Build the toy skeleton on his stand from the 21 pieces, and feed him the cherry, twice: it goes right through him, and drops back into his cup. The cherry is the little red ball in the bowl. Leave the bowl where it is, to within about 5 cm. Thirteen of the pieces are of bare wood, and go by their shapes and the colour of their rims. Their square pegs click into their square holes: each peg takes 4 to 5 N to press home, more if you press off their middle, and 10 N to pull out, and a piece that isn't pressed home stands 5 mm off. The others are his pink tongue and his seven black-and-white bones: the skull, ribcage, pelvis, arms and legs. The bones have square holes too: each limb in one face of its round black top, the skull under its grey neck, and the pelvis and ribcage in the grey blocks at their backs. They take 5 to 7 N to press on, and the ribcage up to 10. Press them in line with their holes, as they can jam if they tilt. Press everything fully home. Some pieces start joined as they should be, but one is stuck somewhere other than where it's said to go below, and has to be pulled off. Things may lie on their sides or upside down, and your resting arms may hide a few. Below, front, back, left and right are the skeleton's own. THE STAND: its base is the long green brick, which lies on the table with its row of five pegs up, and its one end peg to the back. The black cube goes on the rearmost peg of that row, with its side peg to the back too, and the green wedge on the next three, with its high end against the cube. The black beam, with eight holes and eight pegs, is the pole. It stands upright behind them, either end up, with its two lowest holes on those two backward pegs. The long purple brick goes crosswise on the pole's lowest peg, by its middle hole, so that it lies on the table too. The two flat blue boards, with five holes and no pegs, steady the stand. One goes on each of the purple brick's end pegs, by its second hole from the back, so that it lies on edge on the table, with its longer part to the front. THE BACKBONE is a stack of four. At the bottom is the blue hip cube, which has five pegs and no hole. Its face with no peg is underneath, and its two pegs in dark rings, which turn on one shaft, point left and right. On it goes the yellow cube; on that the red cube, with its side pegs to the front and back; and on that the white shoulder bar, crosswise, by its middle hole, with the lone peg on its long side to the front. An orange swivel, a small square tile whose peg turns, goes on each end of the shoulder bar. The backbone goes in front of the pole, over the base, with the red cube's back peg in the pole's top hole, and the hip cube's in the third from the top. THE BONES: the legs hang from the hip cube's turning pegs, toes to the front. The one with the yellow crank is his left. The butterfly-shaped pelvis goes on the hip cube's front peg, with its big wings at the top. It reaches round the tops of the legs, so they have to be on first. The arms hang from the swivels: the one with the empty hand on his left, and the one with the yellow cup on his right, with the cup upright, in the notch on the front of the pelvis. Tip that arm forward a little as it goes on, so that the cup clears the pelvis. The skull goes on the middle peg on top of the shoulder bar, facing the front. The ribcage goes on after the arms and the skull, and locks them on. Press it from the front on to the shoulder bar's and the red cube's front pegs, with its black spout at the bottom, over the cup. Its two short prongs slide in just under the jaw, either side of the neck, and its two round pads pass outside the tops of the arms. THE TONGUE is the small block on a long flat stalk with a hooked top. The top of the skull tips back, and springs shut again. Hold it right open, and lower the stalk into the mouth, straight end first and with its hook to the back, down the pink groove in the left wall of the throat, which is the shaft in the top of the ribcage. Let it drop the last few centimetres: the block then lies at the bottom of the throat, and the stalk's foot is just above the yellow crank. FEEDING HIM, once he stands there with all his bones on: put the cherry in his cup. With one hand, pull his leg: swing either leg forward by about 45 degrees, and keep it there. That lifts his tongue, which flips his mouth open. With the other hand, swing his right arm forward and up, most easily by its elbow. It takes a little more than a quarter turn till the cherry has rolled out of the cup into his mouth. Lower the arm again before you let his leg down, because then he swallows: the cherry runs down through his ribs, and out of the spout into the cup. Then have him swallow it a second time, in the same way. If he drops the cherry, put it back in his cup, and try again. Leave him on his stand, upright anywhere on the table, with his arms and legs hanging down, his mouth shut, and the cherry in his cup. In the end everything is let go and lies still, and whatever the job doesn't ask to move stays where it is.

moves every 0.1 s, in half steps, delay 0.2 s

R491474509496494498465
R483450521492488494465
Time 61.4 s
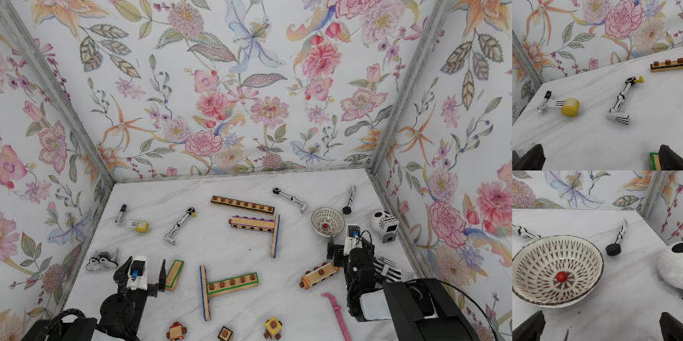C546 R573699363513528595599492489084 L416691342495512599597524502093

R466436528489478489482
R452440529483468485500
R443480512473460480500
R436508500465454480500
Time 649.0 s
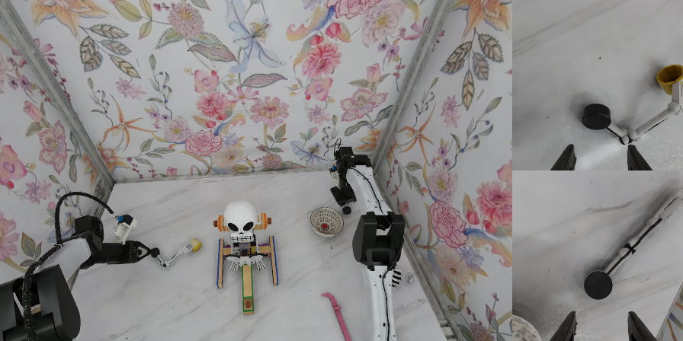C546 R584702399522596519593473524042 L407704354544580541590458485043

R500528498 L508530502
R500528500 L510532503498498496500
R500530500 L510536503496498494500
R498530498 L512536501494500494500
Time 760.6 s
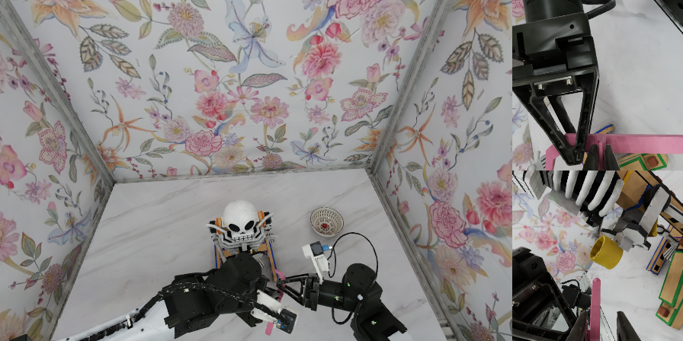C546 R511668314404508528522582552006 L512668308566569529471560425007

R504504506498504498495
R504504506498504498495
R504504506
R504504506
R504504506
R504504506
R504504506
R504504506
R504504506
R504504506
R502504506
R502504506
R502504504
R502504504
R502504504
R502504504
R502504504 L500500500500500500514
R502504504 L498500500500500500507
R500504504 L498502500
R496494496 L500508500
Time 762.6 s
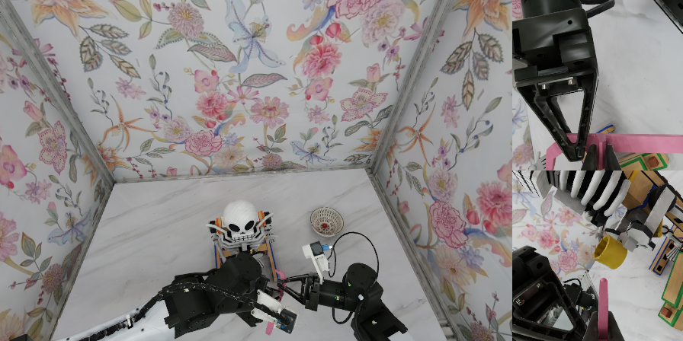C546 R512669315405510531525583549006 L512666308568568530472561426015

R494490494504496502495 L502516500
R495488492506496504495 L502518500
R493486492506496504495 L502518500
R493484492508494504495 L480498493
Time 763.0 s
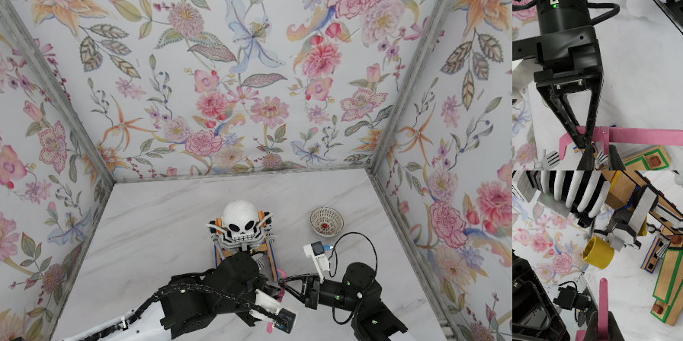C546 R512670316406512532527584548006 L511665308568567530472561426014

R493484492508494504495 L459478485
R495484492508494504495 L445454485504504498500
R493484492508494504495 L441442486508508493500
R493484490506494504495 L458454499517514487486
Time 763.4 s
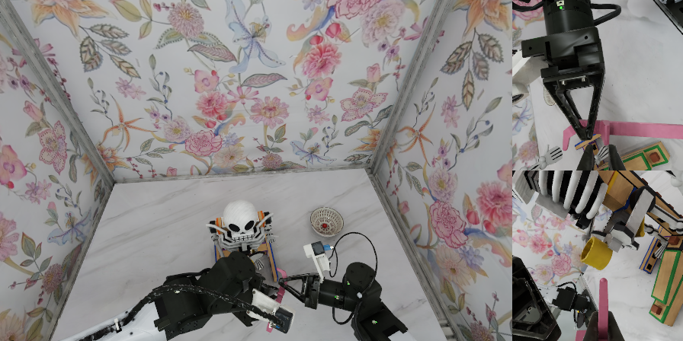C546 R512670316406512532527583548006 L506658308571563532476565428014

R493484490506494504495 L475472510523518483486
R490456499508494504495 L491496513525520486500
R486426507508496504495 L501508514525518488500
R481396515510496505495 L507502512527518488500
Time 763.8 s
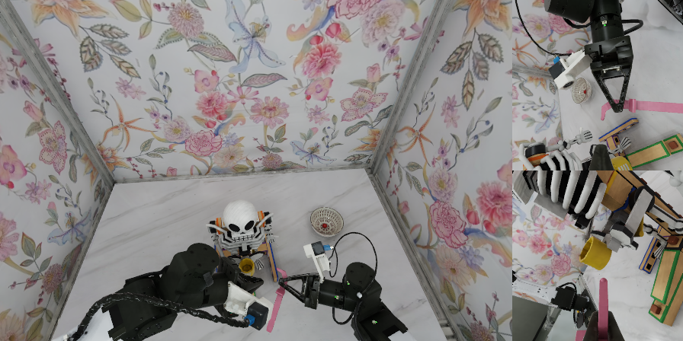C546 R512671316406513533528584547006 L501648310578551536481574436000

R483412511510496505495 L509502509521514491500
R484424507506496500495 L505500510523514491500
R482432505502498498495 L503502512525512490500
R477416509502500498495 L499504514527512490500
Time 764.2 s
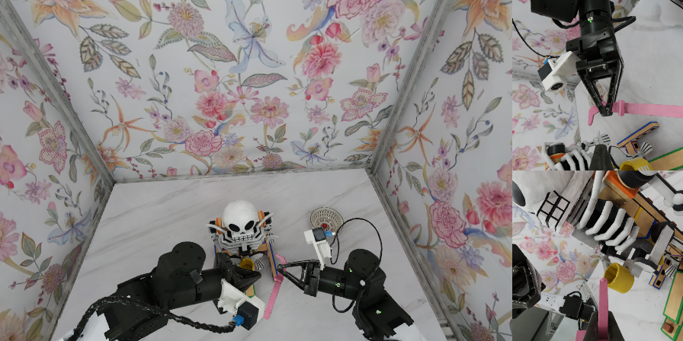C546 R511656320407511535528582550006 L501644312585539537485584448000

R482426503 L503508510520510493500
R482430505506504496495 L503502510523510491500
R479430509506508492495 L499502510525512492500
R475414512509512491495 L495504512527510490500
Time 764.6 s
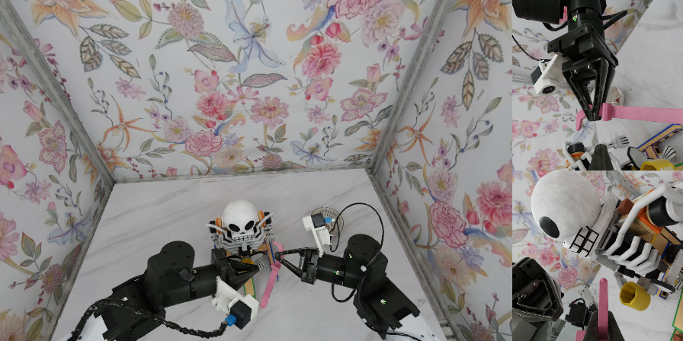C546 R509646322408512538531581550006 L501640314588529538489590457000

R481426509508510495495 L500508508522510493500
R485430513511518489495 L498502508527510492500
R483434517511524483495 L491498513533510490500
R481436515513520485495 L491502513531508492500
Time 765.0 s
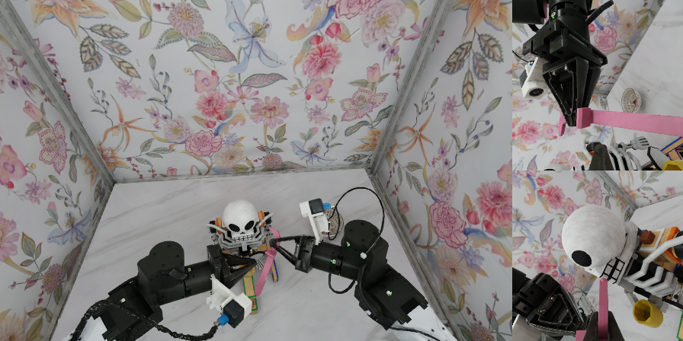C546 R507635325412516544539577550006 L499637316591518538494595469000

R487436517517526481495 L487498515537508492500
R493444522519532477495 L485494517543510491500
R491446519522534471495 L482500527539508492500
R497446522526538472495 L486506529530506496500
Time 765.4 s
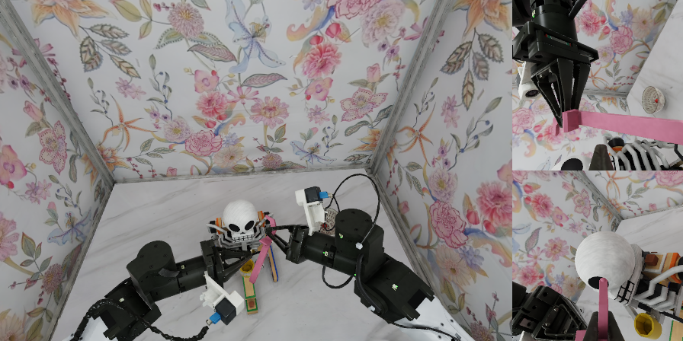C546 R504626327420524555554569548006 L496633319592505539500599487000

R503452518528538470495 L497514518518506499500
R507454516528538470495 L505528510508506502500
R509454513530538470495 L510538507500506506500
R511452511532538470495 L507544508496502508500
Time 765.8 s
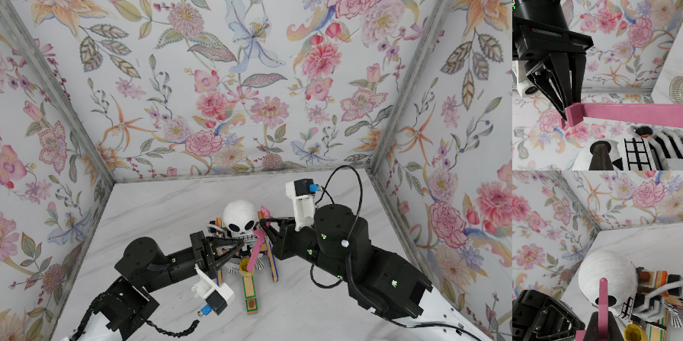C546 R502621329434530569572552546006 L493628322593494537505600502000

R514452503532538470495 L507548510494500508500
R516450501534538472495 L507546510494500508500
R516448495534538472495 L507548510494500508500
R519448491534536474495 L507550510491500509500
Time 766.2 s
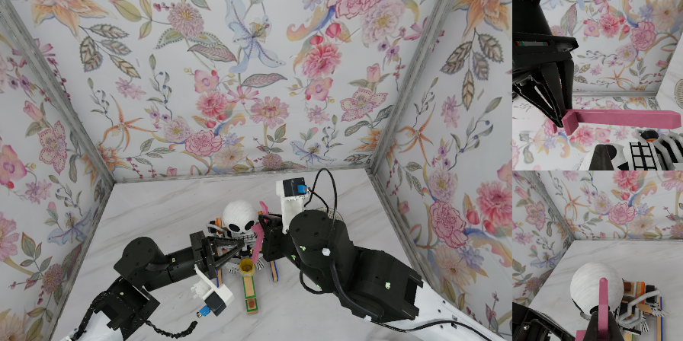C546 R503616329452530582587530540006 L493627322593493535506600503000

R516456493527528484495 L507550510491500509500
R516460493523526487495 L507550512491500509500
R515462491521522491495 L505550512491498509500
R507462486520520493495 L505550512489498509500
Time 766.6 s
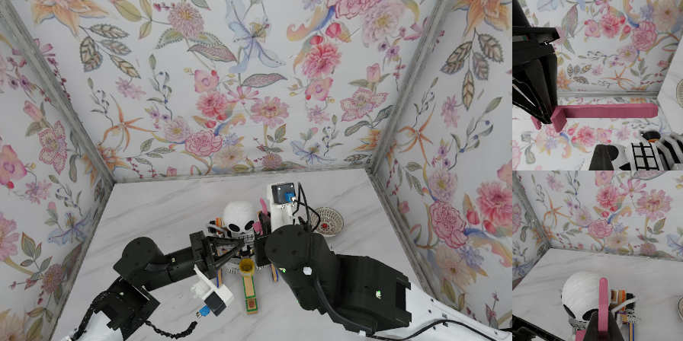C546 R505612327468524592595510530006 L493627322594493535506600504000

R507466484518516493495 L505550512490498507500
R505472490514514497495 L505550512490498507500
R505472488512512499495 L505550512490498507500
R503474486512512499495 L505550512489498509500
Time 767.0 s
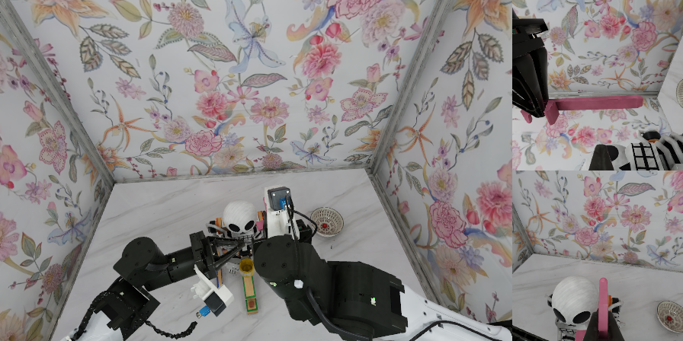C546 R506609326475520595597502525006 L493627322594493534506600504000

R499474482512510499495 L505550512489498509500
R499478486510508501495 L505544512492498507500
R499482492508506504495 L505540510492498507500
R500486494506504506495 L505540510492498507500
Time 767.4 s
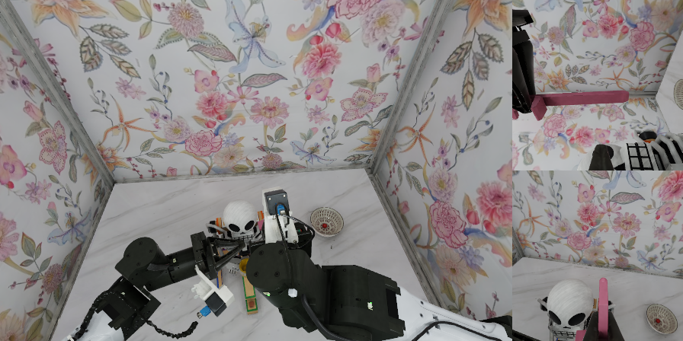C546 R506607325481516597598496520006 L493628322594494535505600503000

R496486494503502508495 L503538510494498508500
R494488494503500508495 L503538510494498508500
R492488494501500510495 L503536510492498505500
R492488494501500510495 L503536510492498505500
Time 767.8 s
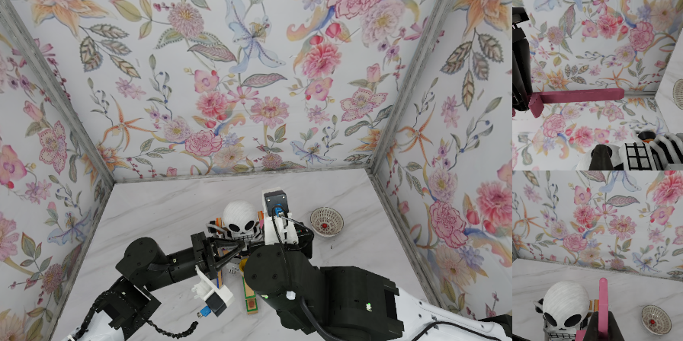C546 R507607325482515597598495519006 L493629322594494535505600503000

R492488494501500510495 L503536510492498505500
R492490494501500510495 L503536510492498505500
R492490494501500510495 L503534510494498506500
R492490494501500510495 L503534510494498506500
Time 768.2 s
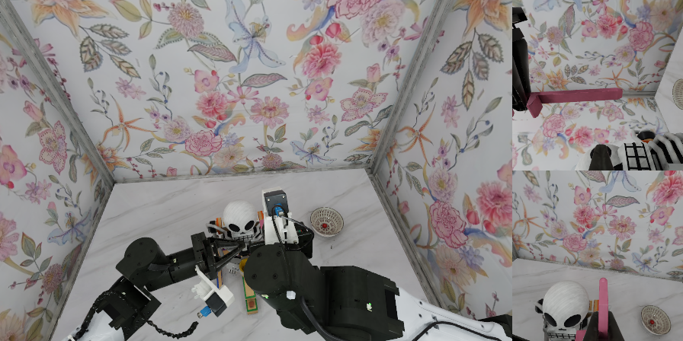C546 R507606325482515597598495519006 L493629322594495535505600503000

R492490494501500510495 L503530508494498506500
R492490494501500510495 L502520506496498504500
R492490494501500510495 L502520506
R492490494501500510495 L502520506
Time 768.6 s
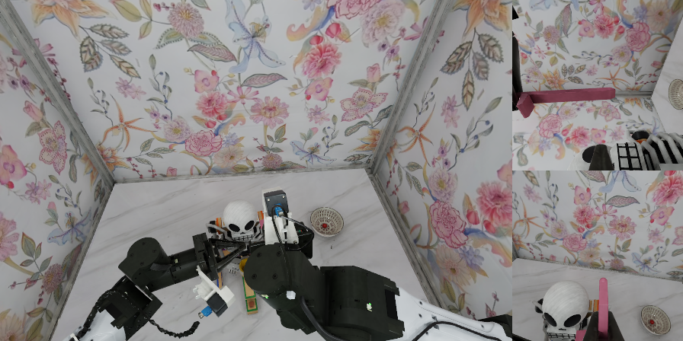C546 R507606325482515597598495519006 L494631322594496535504600502000

R496492496501500508495 L502520506
R498494498502500506495 L502520506
R498494498502500506495 L502520506
R498494498502500506495 L502518506
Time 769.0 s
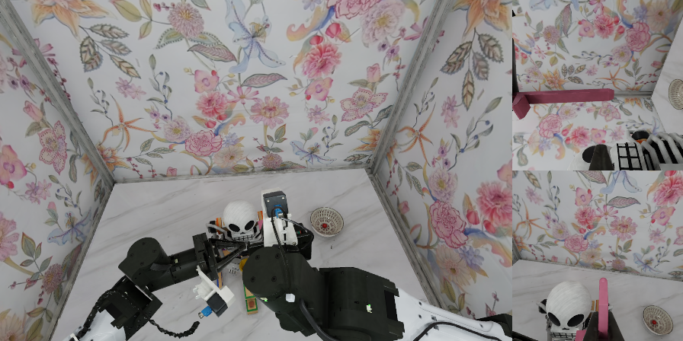C546 R506606324482515597598496519006 L494631322594496535504600501000

R498496498 L502512504
R498496500 L500506502
R498496500
hold
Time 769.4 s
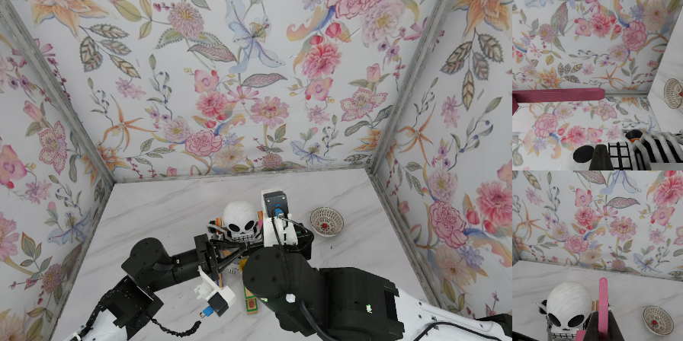C546 R506606324482514597598497519006 L494633323594498535503600500000

hold
L497504520
L494504538498498500500
L494486540500502500500
L496456528502510498500
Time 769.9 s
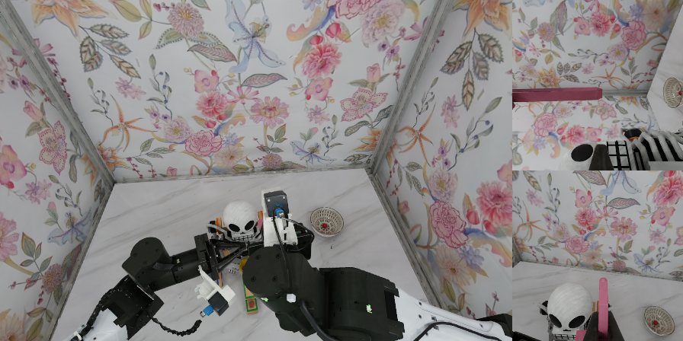C546 R506605324482514597598498519006 L493635326593499537501600498000

L497426520506514496500
L494422526504514496500
R502504498 L494440534502514498500
R502504498 L491464544496514502500
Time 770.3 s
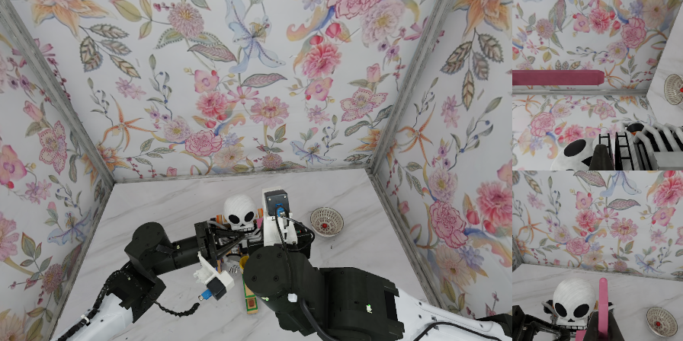C546 R506605324481513597598499519006 L493628330595497532503600501000

R502504498 L493488546492512503500
L494498540492512503500
L496506532490510505500
L499508520490508503500
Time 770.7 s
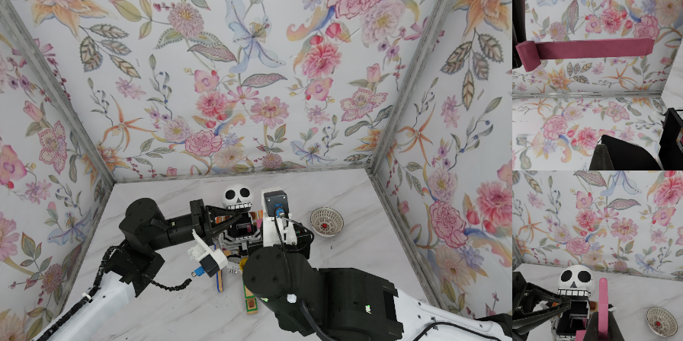C546 R506605324481513597598499519006 L491623339596496528504600502000

L499492510494508502500
L498484506498508500500
L497484512498508500500
L497488514498508500500
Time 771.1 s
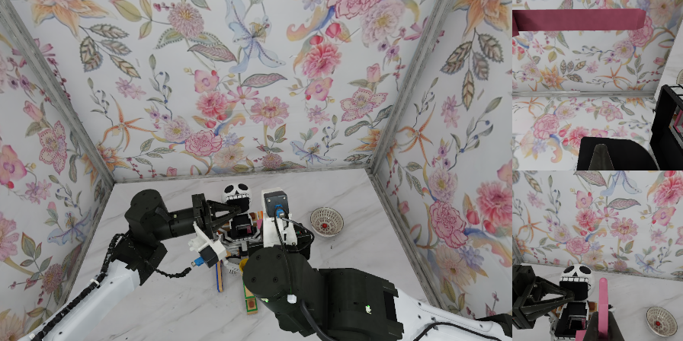C546 R506605324481513597598499519006 L490625343596498526502600500000

L499488514498508500500
L499488514498506500500
L500486508
L498484504
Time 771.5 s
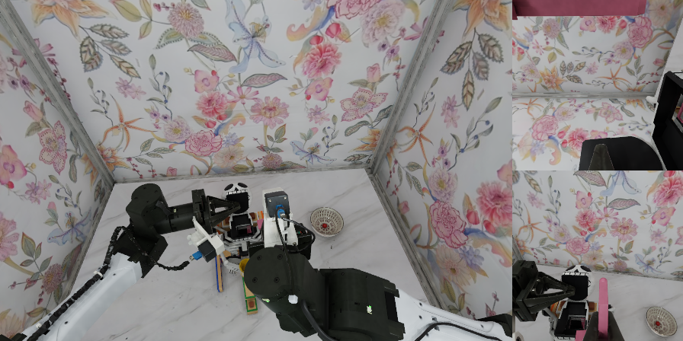C546 R506605324481513597598499519006 L490625345597498524502600499000

L498486502
L498486502
L500486502
L500486502
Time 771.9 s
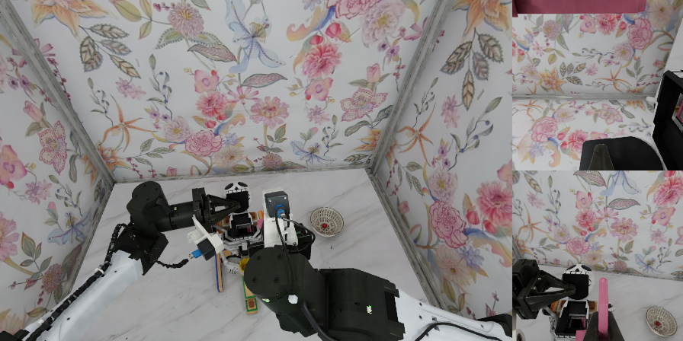C546 R506605324481513597598499519006 L490625345597498524502600499000

L498486502
L498486502
L500486502
L500486502
L500486502
L500486502
L500486502
L498488502
L498496502
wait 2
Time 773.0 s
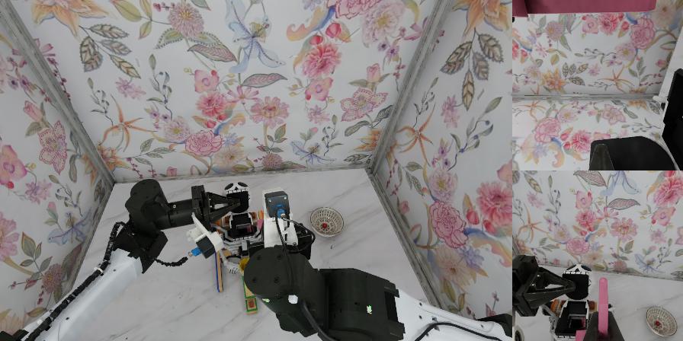C546 R506605324481513597598499519006 L490623345597497523503600500000

hold
hold
hold
hold
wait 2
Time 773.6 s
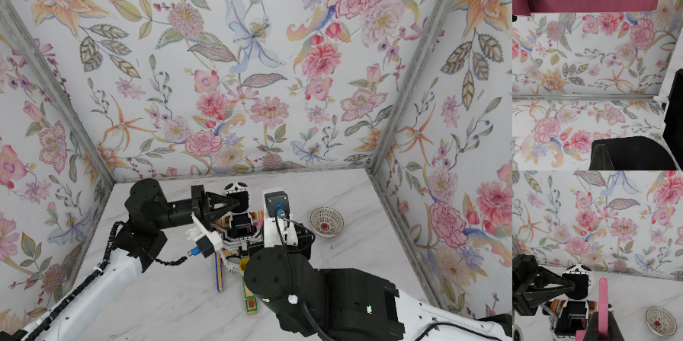C546 R506605324481513597598499519006 L490623345597498523503600499000

hold
R479478517
R460458536
R443464553500498500495
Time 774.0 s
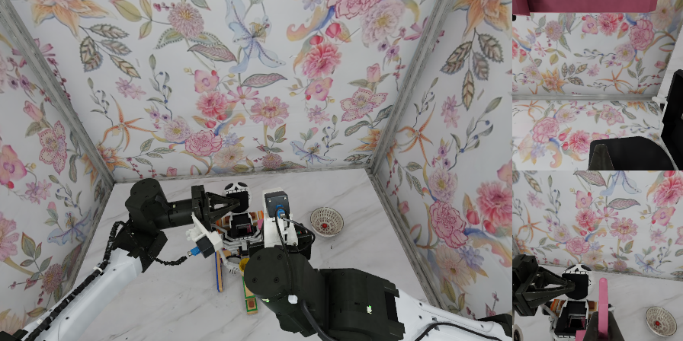C546 R505604324482513597598499519006 L490623345597498523502600499000

R442486559
R449504551498492498495
R456498537500490502495
R462492532502490506495
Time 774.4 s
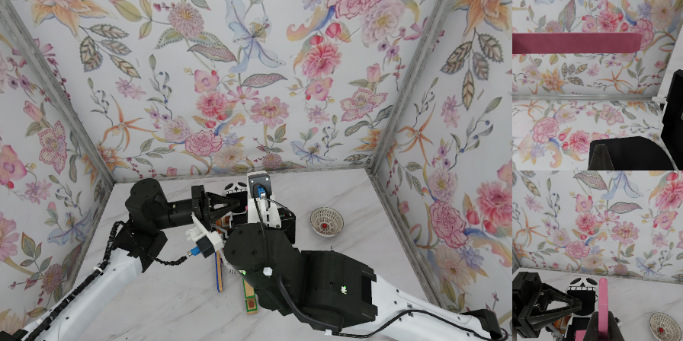C546 R499603332484515598599497517006 L490623345597498523502600499000

R470488528501492508495
R472492528502494506495
R472498528502494504495
R472496524502494504495
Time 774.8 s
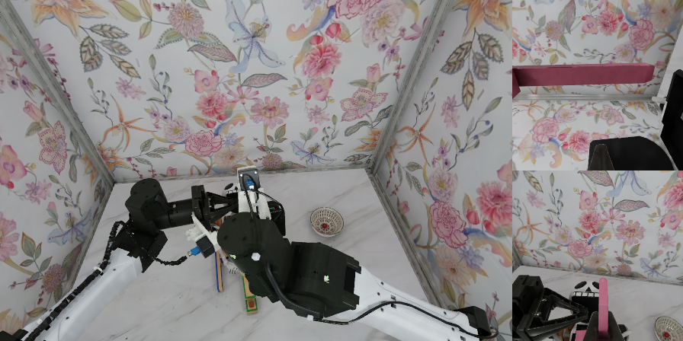C546 R496605335482515597598497518006 L490623345597498523502600499000

R477498523504494506495
R479502523504496504495
R479508523
R483504519
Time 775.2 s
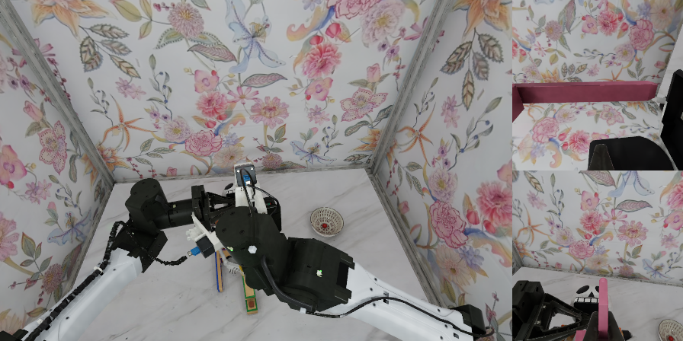C546 R494606338482515597598498519006 L490623345597498523502600499000

R483498515
R485496513
R485496513
R487498511
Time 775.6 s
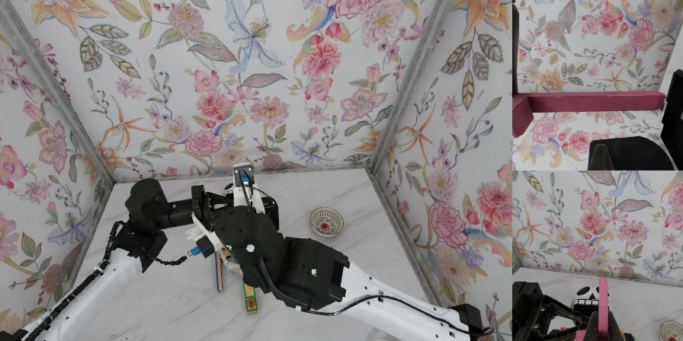C546 R494606339482514597598498519006 L490623345597498523502600499000

R487498511
R487498511
R487498511
R487498511
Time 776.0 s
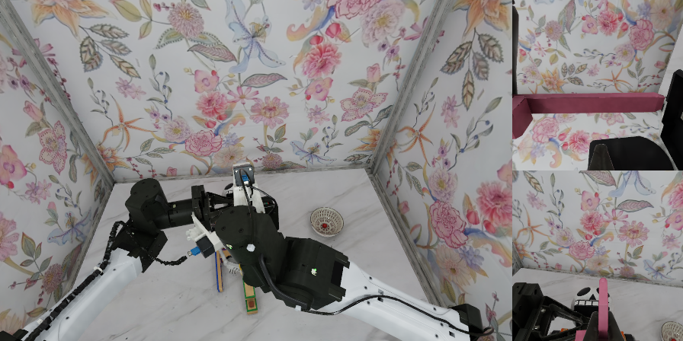C546 R494606339481514597598498519006 L490623345597498523502600499000

R487498511
R487498511
R487500509
R488500505
R492500501
hold
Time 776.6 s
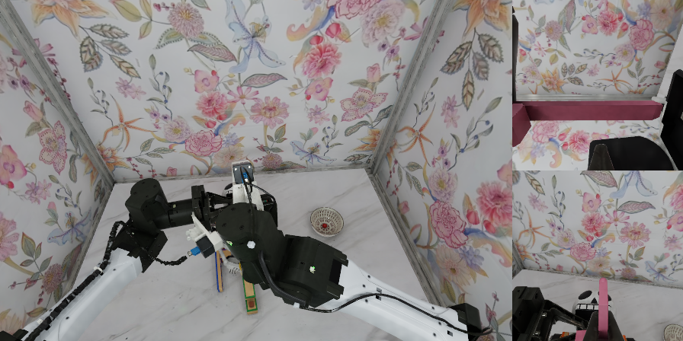C546 R493606340480513597598499520006 L490623345597498523502600499000

R502496500
R502496500
R502496500
R502496500
R502496500
R502496500
R502496500
R502496500
R502496500
R504506502
R504512502498502502495
R504518504
R504514500
